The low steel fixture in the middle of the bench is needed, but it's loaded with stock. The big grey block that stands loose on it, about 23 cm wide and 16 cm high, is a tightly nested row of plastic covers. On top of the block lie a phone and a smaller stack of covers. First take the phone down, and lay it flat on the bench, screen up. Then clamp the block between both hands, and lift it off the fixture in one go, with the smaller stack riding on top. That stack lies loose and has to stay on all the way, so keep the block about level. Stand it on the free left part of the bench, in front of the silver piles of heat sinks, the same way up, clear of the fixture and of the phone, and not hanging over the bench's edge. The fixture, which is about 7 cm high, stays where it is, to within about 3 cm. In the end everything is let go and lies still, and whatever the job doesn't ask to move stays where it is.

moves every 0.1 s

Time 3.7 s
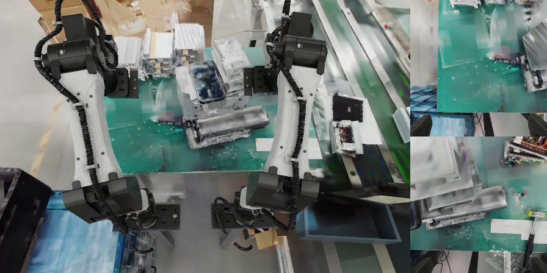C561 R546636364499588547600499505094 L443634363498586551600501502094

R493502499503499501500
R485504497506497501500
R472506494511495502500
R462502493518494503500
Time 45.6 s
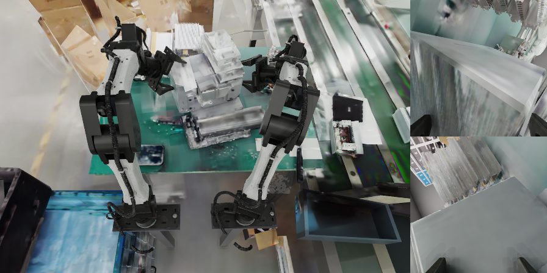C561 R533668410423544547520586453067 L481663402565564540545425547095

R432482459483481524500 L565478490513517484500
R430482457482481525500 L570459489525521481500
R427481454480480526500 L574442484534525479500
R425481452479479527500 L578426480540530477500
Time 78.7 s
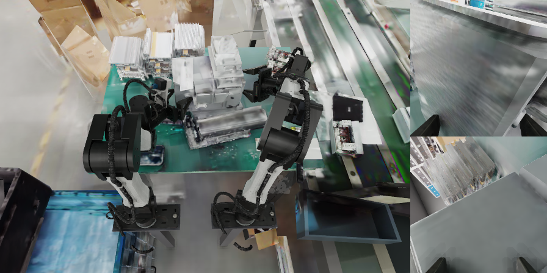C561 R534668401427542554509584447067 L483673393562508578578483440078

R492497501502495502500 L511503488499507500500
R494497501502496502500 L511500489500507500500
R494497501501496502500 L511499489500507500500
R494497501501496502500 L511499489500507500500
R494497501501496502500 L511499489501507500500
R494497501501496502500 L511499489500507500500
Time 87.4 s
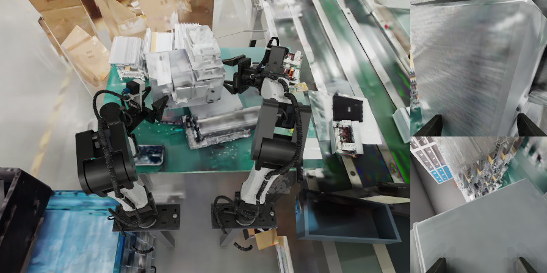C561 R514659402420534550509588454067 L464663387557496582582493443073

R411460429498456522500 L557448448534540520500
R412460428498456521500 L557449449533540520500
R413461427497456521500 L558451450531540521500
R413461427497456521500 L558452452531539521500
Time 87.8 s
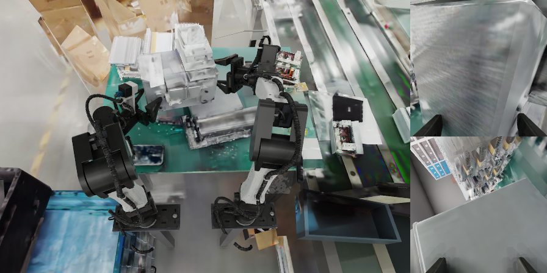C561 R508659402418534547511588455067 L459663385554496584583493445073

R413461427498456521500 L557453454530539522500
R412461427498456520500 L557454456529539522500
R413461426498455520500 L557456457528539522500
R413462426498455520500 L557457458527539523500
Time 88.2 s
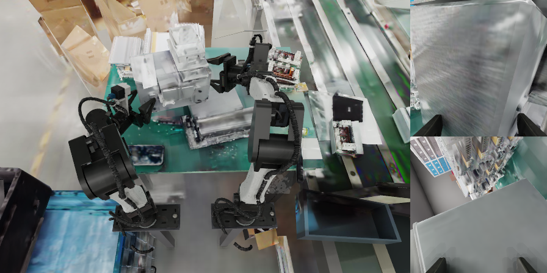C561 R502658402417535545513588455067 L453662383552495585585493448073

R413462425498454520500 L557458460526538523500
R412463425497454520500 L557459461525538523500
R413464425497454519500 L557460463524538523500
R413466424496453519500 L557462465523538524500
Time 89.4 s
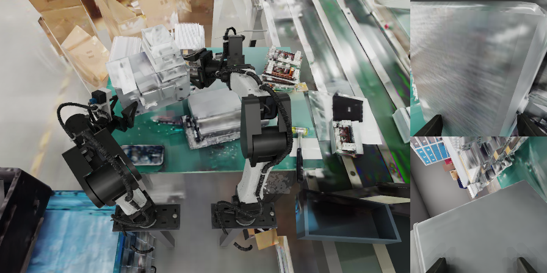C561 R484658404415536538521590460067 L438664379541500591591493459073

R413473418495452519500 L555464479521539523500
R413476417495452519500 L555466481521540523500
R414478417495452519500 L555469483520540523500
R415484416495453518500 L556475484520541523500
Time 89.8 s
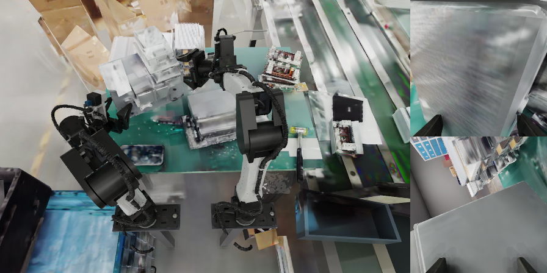C561 R478660405413535535521590462067 L433665378537503593593495463073

R416488415495453517500 L557480486520541522500
R418492414495453517500 L558484487520542521500
R420494413495453517500 L560485488521542521500
R423494411495453518500 L562484488522543521500
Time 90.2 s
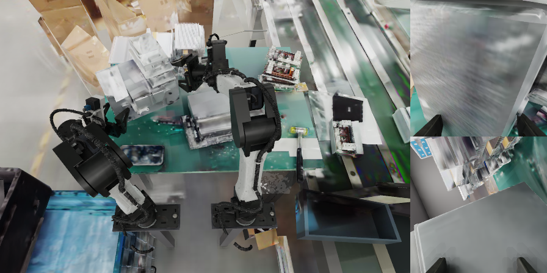C561 R473667406413537533523589462067 L430673378534506594594494466073

R425494410495454518500 L564484488522543520500
R428494408494454518500 L566484487522543520500
R430494408494454518500 L568483487522543519500
R432493407493454518500 L569482486521544518500
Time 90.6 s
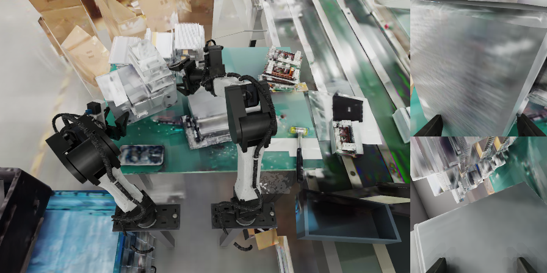C561 R472673407413536533523590463067 L428679379534507594594495466072

R433493406493454517500 L571482486521544518500
R434491406493455517500 L572480485521544518500
R434490406493455517500 L572480485522544517500
R434493406492455517500 L573482485521543516500
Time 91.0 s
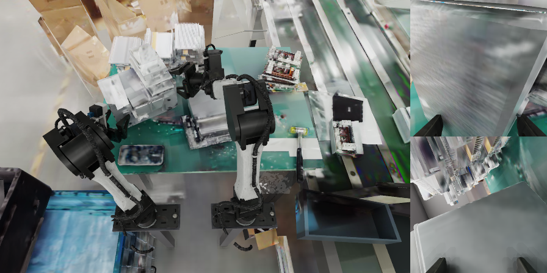C561 R471678407413537533523590462067 L428684379534507594594495466072

R434496406491455517500 L573483484520543514500
R435499405488456515500 L574482483517543511500
R436500405487458514500 L575481483515544508500
R441500413487462513500 L570481485513540506514
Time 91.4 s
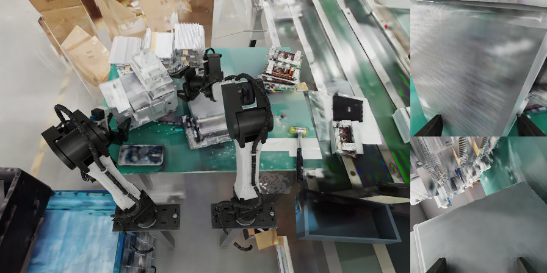C561 R471682406413538532524588460067 L428687378534508594594493466075

R445504421487466511500 L565484487511536503500
R456507440491474508500 L551489491508528501496
R468507460494482505500 L537493495505520500489
R481504479498490503500 L523496497503512500500
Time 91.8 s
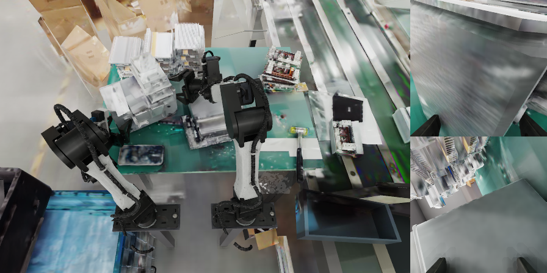C561 R471684405413539530526588459067 L427691378532511594594488470077

R493504497501498501500 L510501499500504500500
R501503505501501501500 L504501493500502501500
R509501513502503500500 L498501488500500501500
R517498509 L497499482
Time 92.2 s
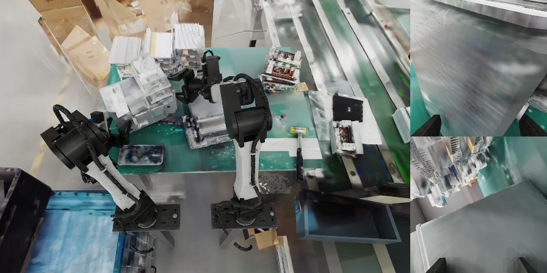C561 R471684406413538531525589461067 L426692376529513595595487472076

R523494504 L497495478
R518495500 L504492484502505502500
R508495495 L510493491502507502500
R499495491499497501500 L514497496502507501500
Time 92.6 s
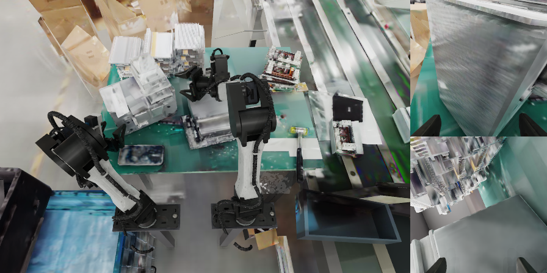C561 R478683409415539536525589462067 L422691373527513595596487475076

R497496490498496501500 L513498497502507500500
R497496490498497501500 L512496497502506501500
R497496491498497501500 L512496497502506501500
R497496492498498501500 L510497498502505501500
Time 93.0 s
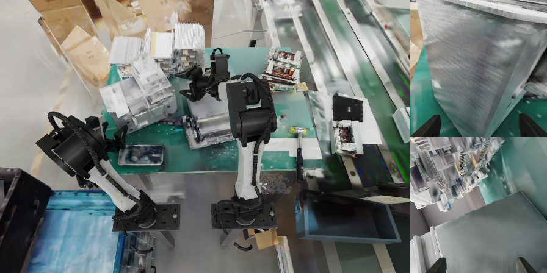C561 R478682408414538535525589462067 L424691372530513595595487472076

R498499494 L506497499502503501500
R498502495 L504497500
R498504496 L501498500
R499504497 L500498501
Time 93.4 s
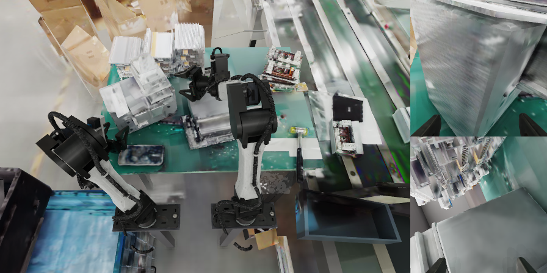C561 R477681407414538533525589462067 L426691371532512594594487470076

R499504498 L498497501
R500503499 L498498501
L498499501
L499499501
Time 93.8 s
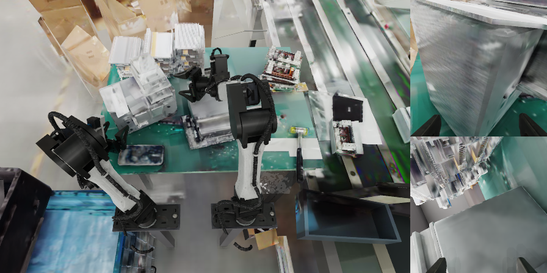C561 R477682407414538533525589462067 L425690372532511594595489469076

hold
hold
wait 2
R504497499500500500509 L496503504
R508493498500500500509 L493504508
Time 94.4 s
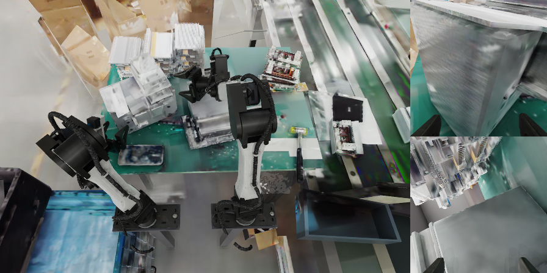C561 R477682407414538533525589461073 L425690372532511594595489469076

R516484494500500500523 L490506511
R523474492501500500519 L488508514
R529465490502500500510 L489508513
R531463488 L490507512498500498500
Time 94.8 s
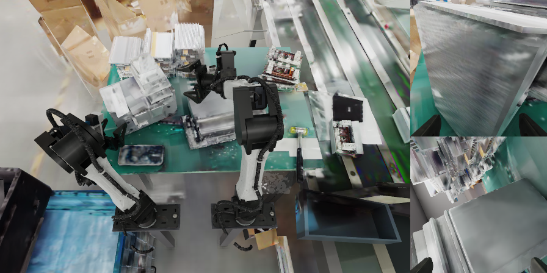C561 R483674404414538534524589461093 L423690375533510594594491468076

R529464484 L488506512
R528466483 L487508513497501498500
R519477488 L486510514496502497500
R511486494 L484510515496502497500
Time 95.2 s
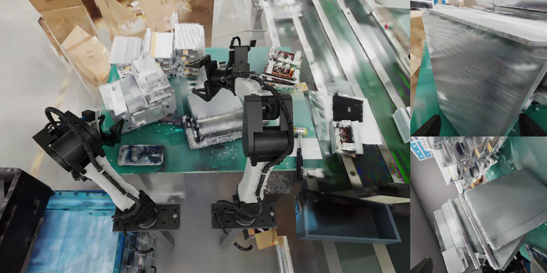C561 R490665399414538533524589460093 L420689378535510593594491466076

R504492500 L484511515497502498500
R503492503 L485512514497502498500
R502490504503499500500 L485512515497502498500
R502490505503499500500 L484512515496501498500
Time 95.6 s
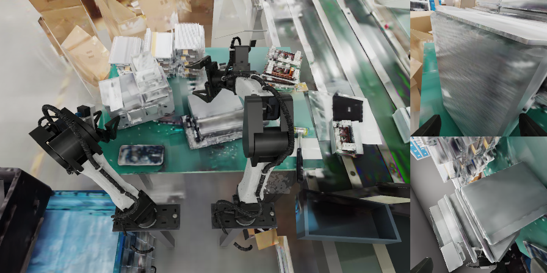C561 R490665398414539532525588459093 L416689382538509592592491462076

R503491506503500500500 L484512515496501498500
R503495504 L484513514496501498500
R502499502 L485513513496501498500
L487513512496501498500
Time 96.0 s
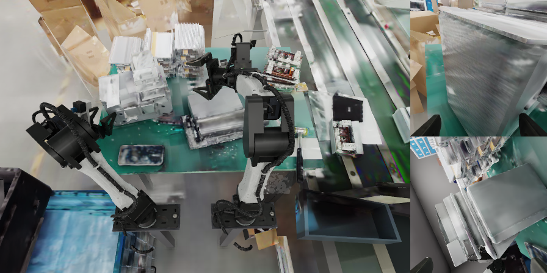C561 R491663399414538533525589461093 L413689386541509591591491460076

L490513510496500498500
L491514508496500498500
L493514506496499498500
L493514505496498498500
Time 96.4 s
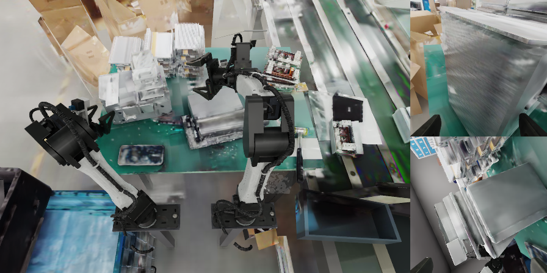C561 R491663399414538533525589461093 L412689387543509590590491458076

L495513496496498498500
L495512487496498498500
L492505475496498498509
L490497464497498498509
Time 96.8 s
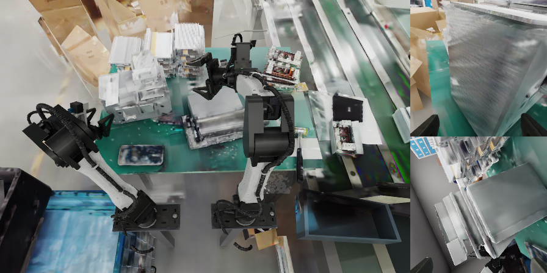C561 R491663399414538533525589461093 L409690384541511591591490460082

L489479462498500498514
L491467464499502498510
L494460472500504497505
L499459475499504495500
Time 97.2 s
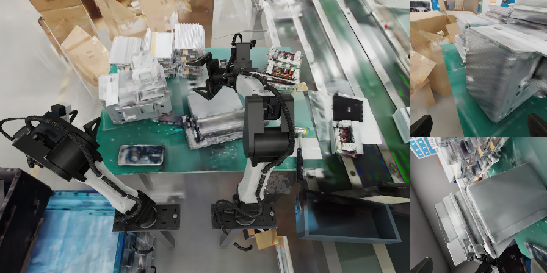C561 R491663399414538533525589461093 L401680375538513592593496462094

L507468479499504492500
L511474483499503491500
L513483488499503491500
L511488492500502492500
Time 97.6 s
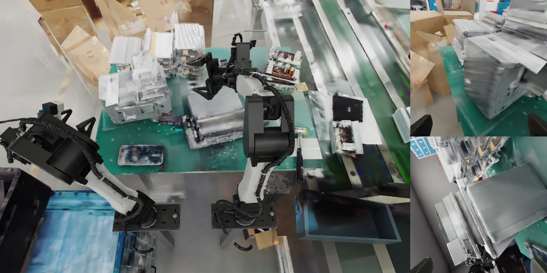C561 R491663399414538533525589461093 L401674371540514590592493460094

L508489495501501494500
L505490496501501494500
L504490497502501495500
L503490497502500495500
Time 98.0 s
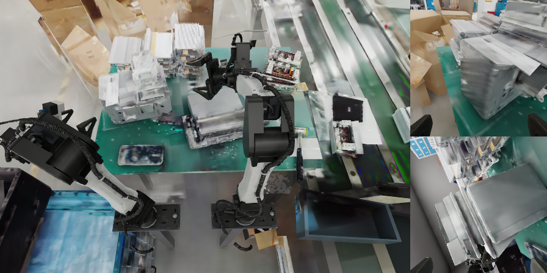C561 R491663399414538533525589461093 L402673371541514590591492459094

L502493498501500496500
L502495498500500496500
L502496499500500497500
L501497500
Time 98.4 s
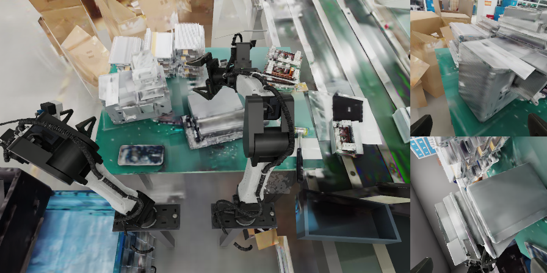C561 R491663399414538533525589461093 L402672370542512590591489459094

hold
hold
hold
hold
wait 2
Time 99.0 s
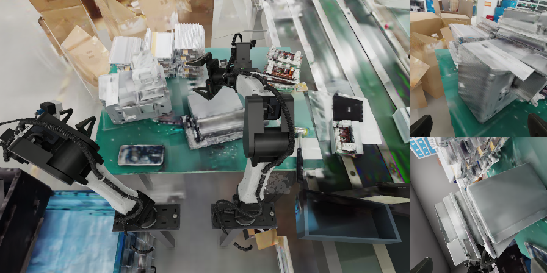C561 R491663399414538533525589461093 L403672370542511590591489459094

hold
hold
hold
hold
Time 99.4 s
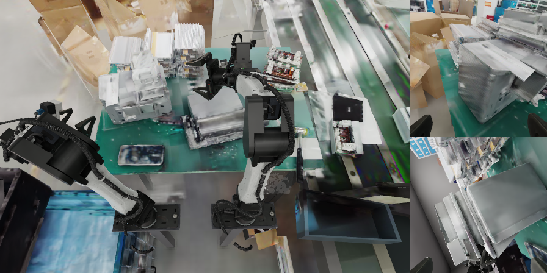C561 R491663399414538533525589461093 L402671370542511590591489459094

hold
hold
hold
hold
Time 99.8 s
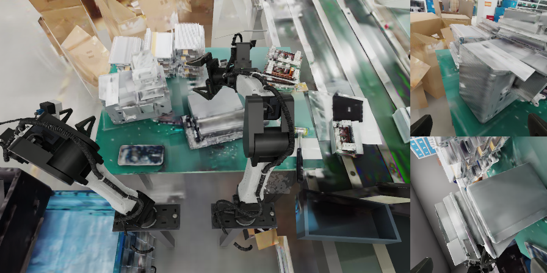C561 R491663399414538533525589461093 L402671370542511590591490459094

hold
hold
hold
hold
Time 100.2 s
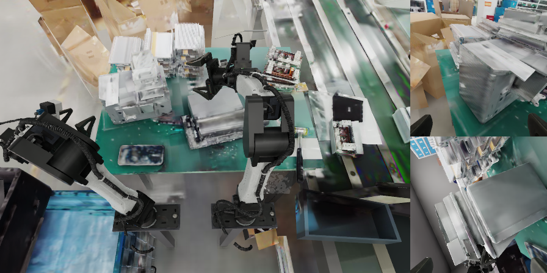C561 R491663399414538533525589461093 L402671370542511590591490459094

done
